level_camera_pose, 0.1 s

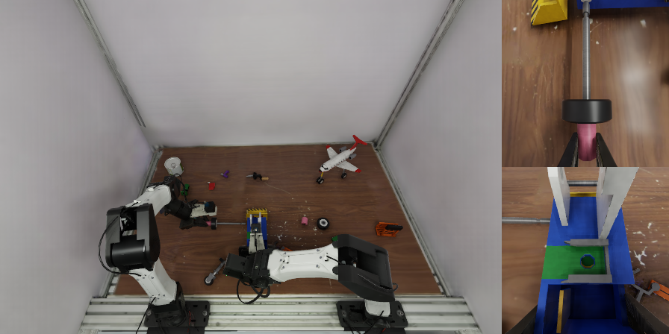R -9 824 303, -1 72 70, 100 0 1, 72. L -208 821 405, 56 83 -1, -1 0 -100, 17. Camera 879, -3 77 64, 100 4 0
R498706326499572570600500501072 L448705351556583499499500400017

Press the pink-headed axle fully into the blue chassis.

R498706326500571570600500501061 L448705351556583499499500400000
